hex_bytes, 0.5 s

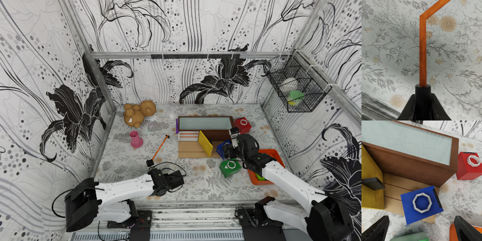R 271 757 461, -10 65 76, 97 -11 23, 88. L -124 829 291, -22 87 44, 91 2 42, 17. Camera 908, 0 77 64, 100 0 0

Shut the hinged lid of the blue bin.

7D27D570CB437B651700E800800800800800800FFF
